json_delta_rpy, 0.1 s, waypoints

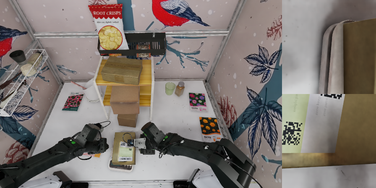R 203 -49 70, 29 51 -81, 94 -1 33, 46. L 197 132 63, 32 -43 -85, -3 -90 44, 0. Camera -128 -56 876, 65 0 -76, -1 -100 -1

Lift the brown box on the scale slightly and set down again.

{"right": {"position": {"x": -6.0, "y": 9.9, "z": -1.0}, "rotation": {"roll": 0.0, "pitch": 0.6, "yaw": -0.7}}, "left": {"position": {"x": -2.9, "y": -19.5, "z": 5.3}, "rotation": {"roll": -0.5, "pitch": -0.4, "yaw": 0.5}}}
